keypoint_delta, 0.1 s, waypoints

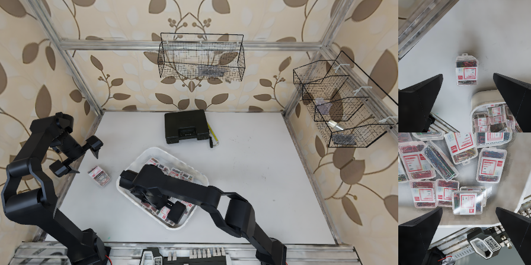R -135 696 206, 3 100 -2, 86 -4 -51, 86. L -470 662 375, 2 100 1, 61 -2 79, 79. Camera 791, 0 77 64, 100 0 0

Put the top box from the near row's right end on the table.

R499504499499499500499501499 L499500501499500495505499502
